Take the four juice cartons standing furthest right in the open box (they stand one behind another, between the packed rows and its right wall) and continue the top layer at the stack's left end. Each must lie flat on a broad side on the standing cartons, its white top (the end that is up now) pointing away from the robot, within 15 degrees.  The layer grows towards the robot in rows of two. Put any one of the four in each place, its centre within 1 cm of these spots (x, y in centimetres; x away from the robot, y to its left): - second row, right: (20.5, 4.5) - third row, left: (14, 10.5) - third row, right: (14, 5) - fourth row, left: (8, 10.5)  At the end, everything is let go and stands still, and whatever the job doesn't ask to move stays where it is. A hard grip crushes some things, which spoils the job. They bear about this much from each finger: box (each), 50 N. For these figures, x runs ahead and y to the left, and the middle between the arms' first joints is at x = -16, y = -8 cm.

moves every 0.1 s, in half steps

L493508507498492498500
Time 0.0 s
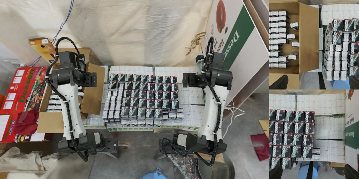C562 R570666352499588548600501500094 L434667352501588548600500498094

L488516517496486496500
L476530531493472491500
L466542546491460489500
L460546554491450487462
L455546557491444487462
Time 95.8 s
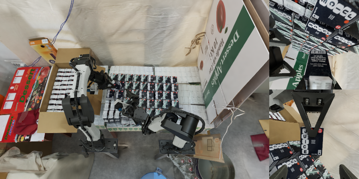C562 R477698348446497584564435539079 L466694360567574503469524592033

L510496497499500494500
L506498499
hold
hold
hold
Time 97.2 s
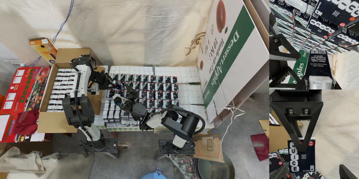C562 R476693355448494585568436536079 L467694360569572503469526592033

R470526519493496495500
R472526517495496495500
R471522521494498497500
R471520521
R476518517
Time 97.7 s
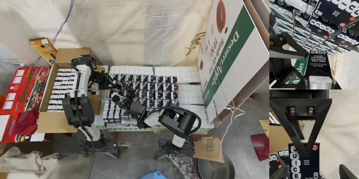C562 R473694357448495585567436537079 L467694360569572503469526592033

R476518515
R474522515494498497500
R474522513494498497500
R479522512494498497500
R483520508494498497495
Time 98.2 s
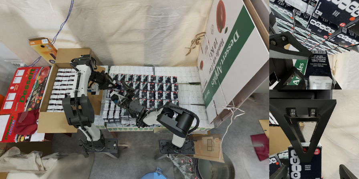C562 R472694358448495585567436537078 L467694360569572503469526592033

R483520508494498497495
R483520508494498497494
R483518508496498498494
R487516507496498498494
R494512503496500500494
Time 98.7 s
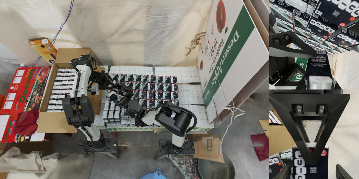C562 R470696359447497585566435539067 L467694360569572503469526592033

R498504502498500500494
R498500500500500502494
R500500500500500500494
R500500500500500500494
R500498500502500500494
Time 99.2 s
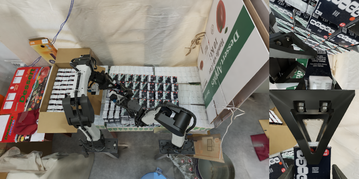C562 R470697359447498585566436540056 L467694360569572503469526592033

R500498500502500500494
R500498500502500500494
R500496500502500500494
R500494500502500502494
R500496500502500502494
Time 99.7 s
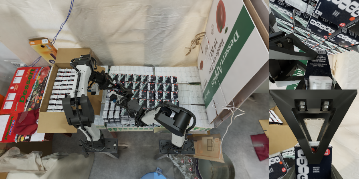C562 R470697359447498585565436540048 L467694360569572503469526592033

R500496500502500502495
R500496500502500502495
R500496500502500500507
R500494498
R500494498
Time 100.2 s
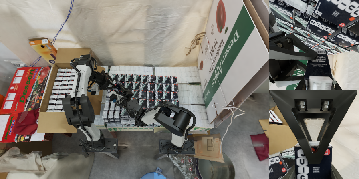C562 R470697359447498585566436540047 L467694360569572503469525592033

R500496498
R500496500
R502496500
R502496500
R500496500
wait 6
L500500500498500500517
L500500500498500500517
L500500500500500500511
hold
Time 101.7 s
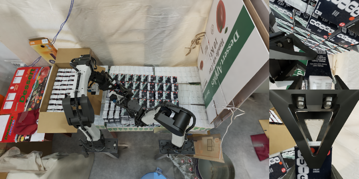C562 R470697359447498585565435539047 L467694360569572503469525592049

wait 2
L484484500506500503500
L468466498514500504500
R500498498496504504500 L442460497521500512500
R498500496490506503500 L416458498526498521500
R497502494485510504500 L406466495525498527500
R497504494477516505500 L404484493518498532500
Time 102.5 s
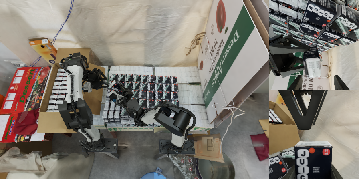C562 R470698360448500585566437540047 L456688361563576515466510593049

R496504485471520507500 L402498493512500538500
R494502481467522508500 L400504494510498539500
R500500482465526508500 L396506496507498541500
R504504484465528508500 L392508495503498541500
R508512483463528504500 L394506496501498540500
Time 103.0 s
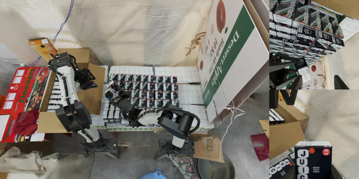C562 R466697357456511589573447543047 L438688361545586522463496593049

R510518481463530504500 L392508497497498540500
R510518479464530502500 L390514497494498538500
R512514479464530502500 L389520499492496537500
R513514475459532503500 L418522498491498527500
R515516472455536503500 L448520498492500517500
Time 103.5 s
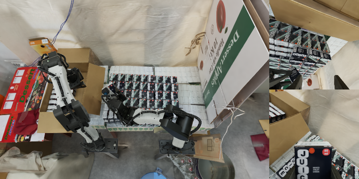C562 R462698356466529590581461543048 L423688360528593523462489592049

R518520468453538503500 L470514502495502511500
R520530464450540498500 L475512503495500507500
R526548465448540494500 L475510503495500507500
R528564463447540488500 L477510505495500505500
R533574458446538484500 L481510504496498504500
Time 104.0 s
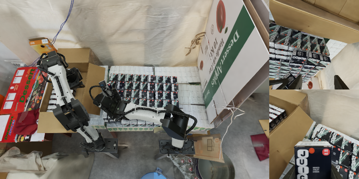C562 R458696353477549584592483535048 L421689361526594522463489592049

R532570453446536484500 L488508501
R530562449445534486500 L494504497
R530558447445534488500
R533556445445534486500
R535556446444534483500
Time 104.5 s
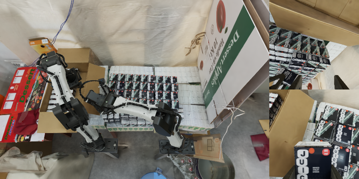C562 R454700349486572568598499522048 L419690361525595521462489592049

R538554448448532482500
R546550453452530480500
R549548455458526479500
R549542461460524479500
R548540465462524479500
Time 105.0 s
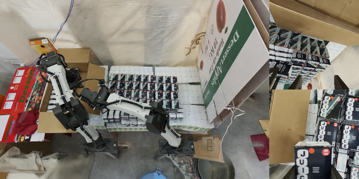C562 R451704343489586550599507509048 L419690361525595521462489592049

R546538469462524479500
R548536471471520476500
R551534474479514473500
R555530476485510472500
R555526480489508473500
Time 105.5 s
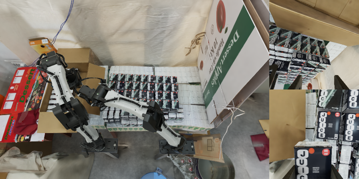C562 R450706341490591540600510501048 L419690361525595521462489592049

R550522486493506475500
R548522487493506475500
R544520489495504475500
R539516490497504477500
R533510492498502482500
